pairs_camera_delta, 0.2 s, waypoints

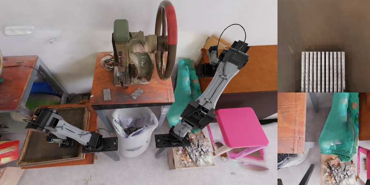R 353 -102 758, -3 3 100, 100 -4 3, 92. L -498 342 994, -46 46 76, -5 -87 50, 45. Camera 919, 0 -50 -87

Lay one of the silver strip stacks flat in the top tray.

R: position x=+0 y=+0 z=+0 | L: position x=-10 y=+3 z=+3 rotation rx=-0.5 ry=-1.8 rz=+0.5 grip=+13
